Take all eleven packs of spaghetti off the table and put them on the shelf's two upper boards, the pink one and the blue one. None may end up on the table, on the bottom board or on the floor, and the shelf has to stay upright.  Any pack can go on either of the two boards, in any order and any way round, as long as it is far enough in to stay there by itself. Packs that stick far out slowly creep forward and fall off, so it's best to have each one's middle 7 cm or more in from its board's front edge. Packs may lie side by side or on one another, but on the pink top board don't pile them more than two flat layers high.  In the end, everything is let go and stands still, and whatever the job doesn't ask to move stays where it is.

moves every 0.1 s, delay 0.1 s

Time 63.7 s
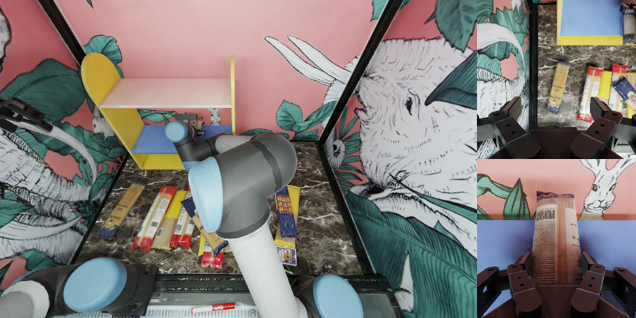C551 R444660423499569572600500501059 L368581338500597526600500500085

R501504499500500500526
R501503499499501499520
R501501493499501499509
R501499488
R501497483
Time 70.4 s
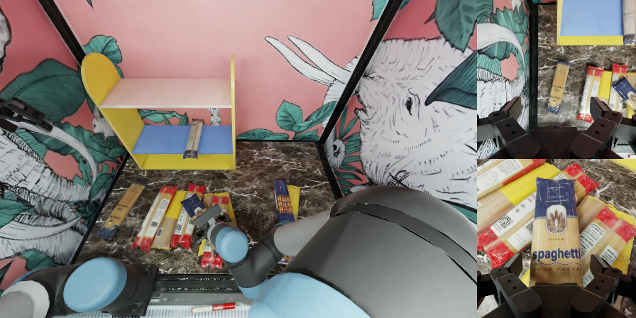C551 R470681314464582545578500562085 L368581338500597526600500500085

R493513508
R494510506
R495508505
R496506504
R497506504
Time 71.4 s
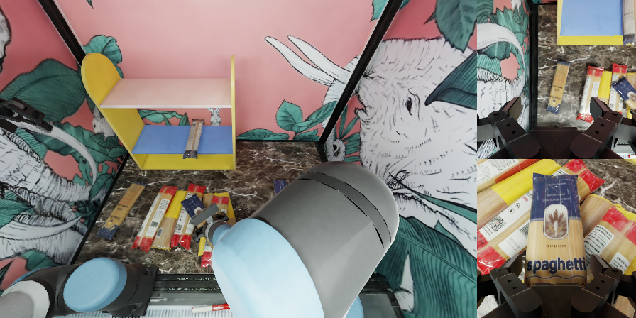C551 R467688317464582545578500562084 L368581338500597526600500500085

R499498501500500500460
R499498500500500500460
R499496500500500500460
R499495500500500500460
R500490501500500500460
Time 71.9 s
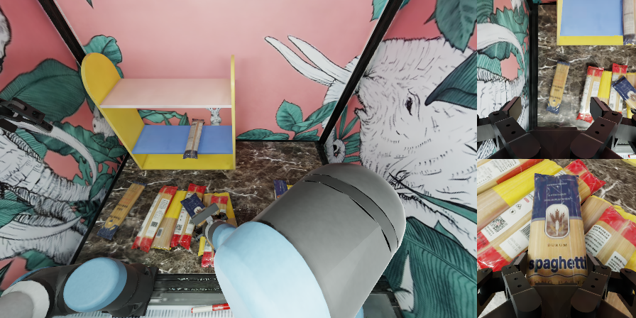C551 R467686317464582545578500563068 L368581338500597526600500500085

R499485501500500500460
R499485501
R498485501
R499484501
R499485502
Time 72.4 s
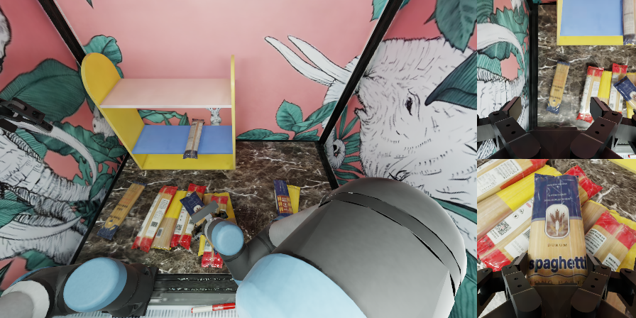C551 R467682317464582545578500563068 L368581338500597526600500500085

R499491502
R498496502
R498498501
R499498501
R499498501
R499498501
R499498501
R499498501
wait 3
R495498506501501500490
R484494521501503500490
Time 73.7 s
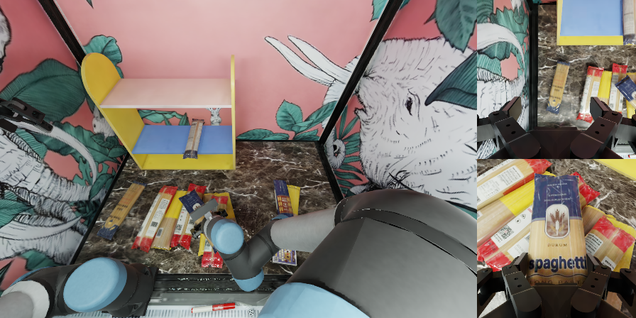C551 R467679317464582545578500563068 L368581338500597526600500500085

R468488540500507500490
R454481556500510500490
R443474564501512500490
R439468565502512500490
R439465561502512501490
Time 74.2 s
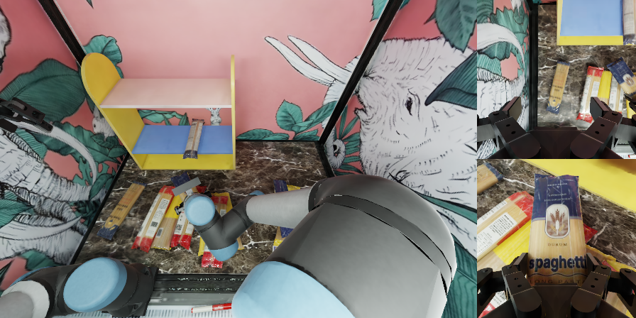C551 R446669341471581551586499551068 L368581338500597526600500500085

R445465551501510501490
R456471538501508501490
R472481523501505500490
R487493510501503500490
R497499502
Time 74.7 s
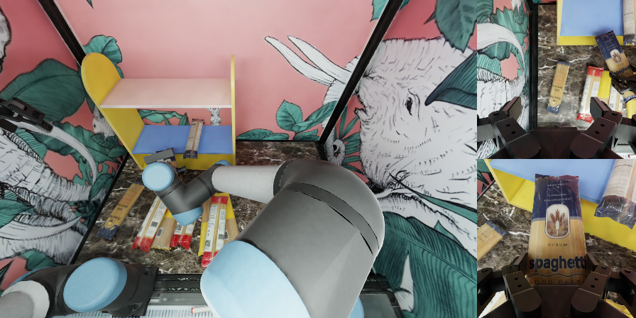C551 R429657357476580556591499540068 L368581338500597526600500500085

hold
hold
hold
R498501507500501500490
R492500525500505500490
R486498550501510500490
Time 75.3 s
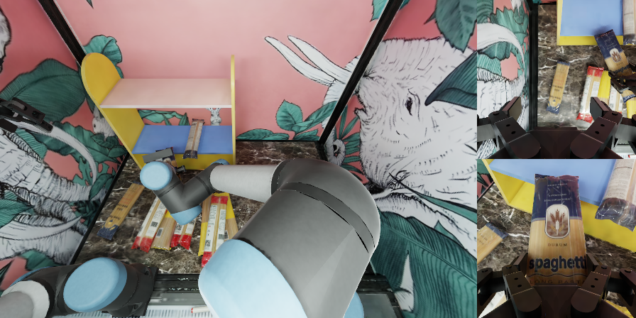C551 R428657359477580556592499539068 L368581338500597526600500500085

R483497573501515501490
R484498587502517501490
R487500593502519501490
R491502590503518500490
R496504581502517501490
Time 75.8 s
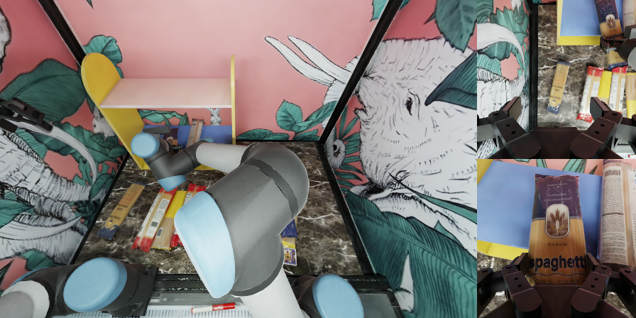C551 R421656392490578562599499517068 L368581338500597526600500500085

R500505563502513501490
R502505541501509501490
R503503519501504500490
R502501506
R502501502
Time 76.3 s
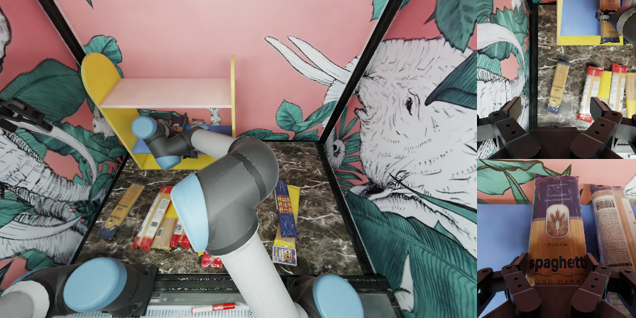C551 R420657413499576565600500501068 L368581338500597526600500500085

R502501502
R502501502
R501501501
hold
R501504501
R501507501500501499490
R501509501
R500509500
R499507500
R500507499
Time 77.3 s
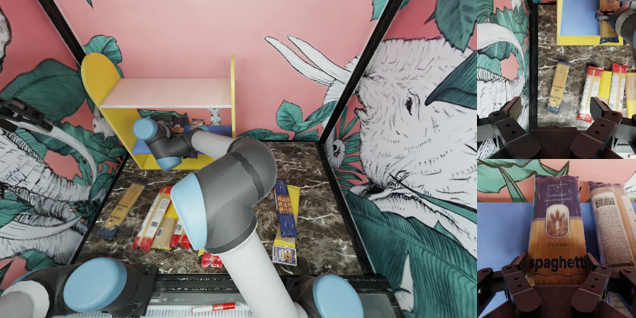C551 R420660414500576565600499500068 L368581338500597526600500500085

R500505499500500500517
R500504499500500500517
R500502499500500500517
R500501499500500500512
R500499493
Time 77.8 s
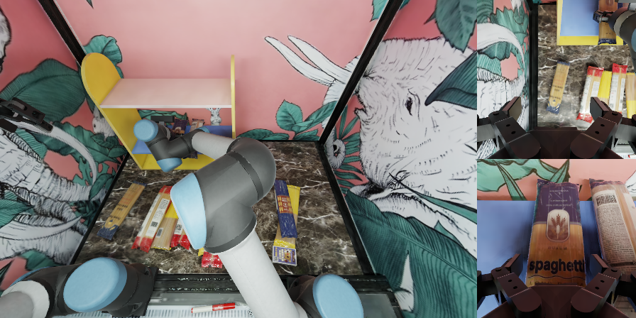C551 R420661414500576565600500500085 L368581338500597526600500500085

R500497488
R500496483
R499497486
R499496486
R499494486
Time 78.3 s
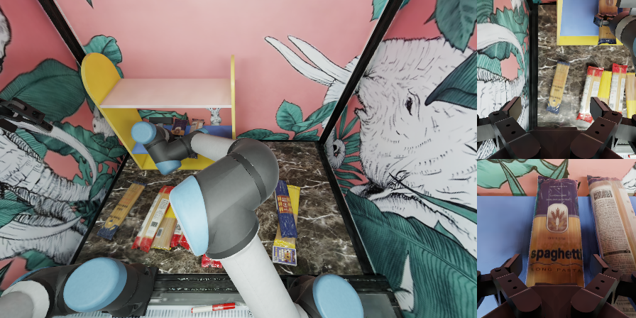C551 R420659410500576565600500500085 L368581338500597526600500500085

R500493484
R500494486
R500493486
R500492485
R500491484
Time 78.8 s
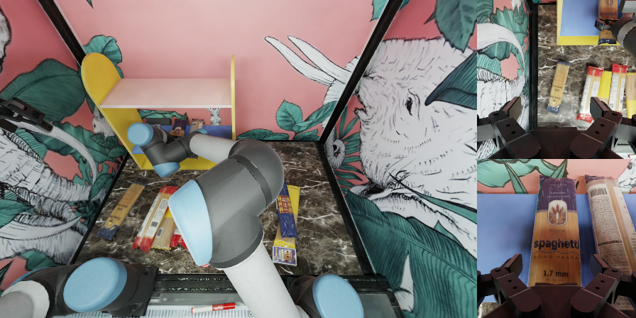C551 R421656404500576565600500500085 L368581338500597526600500500085

R499493487
R499492488
R500491488
R500488486
R500491488
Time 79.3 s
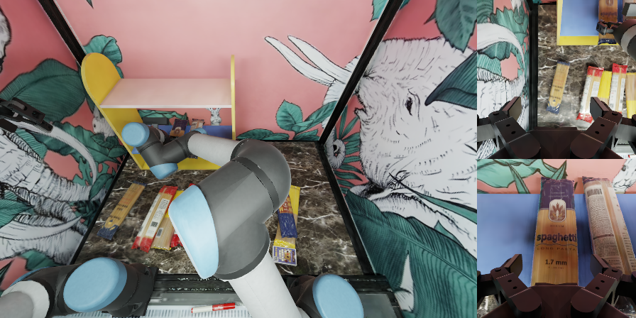C551 R421651399500576565600500500085 L368581338500597526600500500085

R500496492
R500500496
R500501497
R500501498
R500501498
R499501498
R499501498
R499501498
R500501498
R500501498
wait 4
R500502495
R502505485
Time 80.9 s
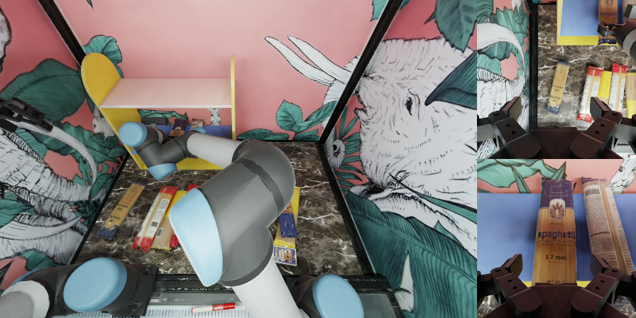C551 R421650398500576565600499500085 L368581338500597526600500500085

R505510470499501500500
R509515454
R514519440
R520523429499501501500
R527525421
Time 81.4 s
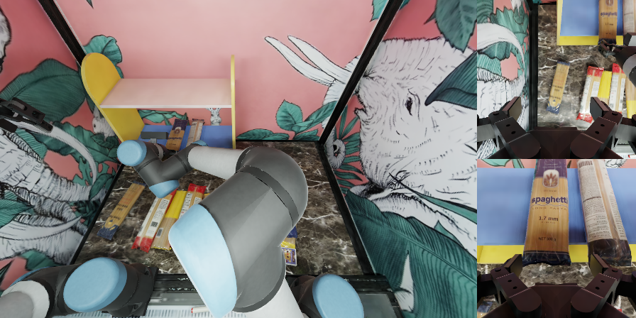C551 R426658376501577564600499499085 L368581338500597526600500500085

R535527415499502501500
R543527411
R550526410500502500500
R556525412
R560523417
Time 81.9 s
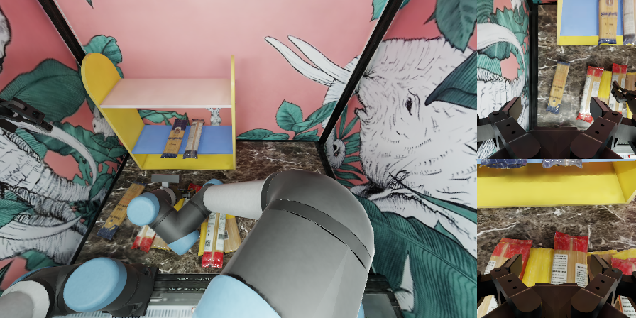C551 R443669340502578563600500497085 L368581338500597526600500500085

R562521424500501500500
R561519432
R555515443
R548512454501501501500
R537509466
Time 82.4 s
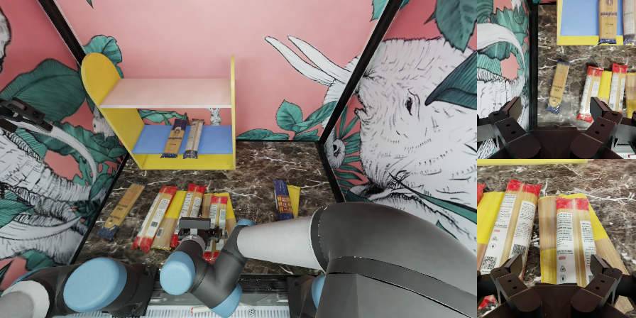C551 R472678306503578563600500495085 L368581338500597526600500500085

R523505480
R510502492
R502500499
hold
hold
